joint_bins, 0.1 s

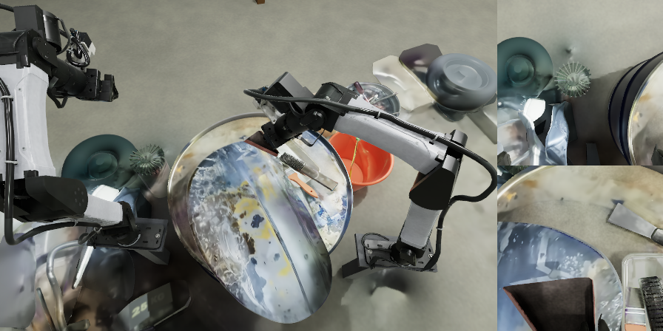R joints 60 111 110 -61 3 18, 243 9 633, 28 40 -87, 68 -73 -11, 5. L joints 13 77 100 -85 5 12, 272 451 733, 48 2 -88, 2 -100 -2, 92. Camera -195 42 1253, 49 2 -87, 7 -100 2

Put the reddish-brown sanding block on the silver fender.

138 135 135 131 132 124 2 128 128 128 128 128 128 255
